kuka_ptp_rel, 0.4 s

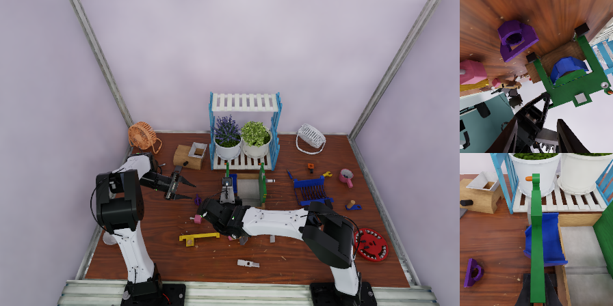R joints 65 116 78 -17 51 49, 313 67 104, 86 0 -51, 0 -100 0, 10. L joints 9 115 79 -74 60 -37, 328 207 109, -5 -88 -47, 86 -28 42, 42. Camera -115 58 882, 64 0 -77, 0 -100 0

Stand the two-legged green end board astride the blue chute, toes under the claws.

R: PTP_REL {A1 -0.15, A2 -0.12, A3 -0.59, A4 0.29, A5 -0.28, A6 -0.21}
R: GRIP(22.7)
L: GRIP(41.6)
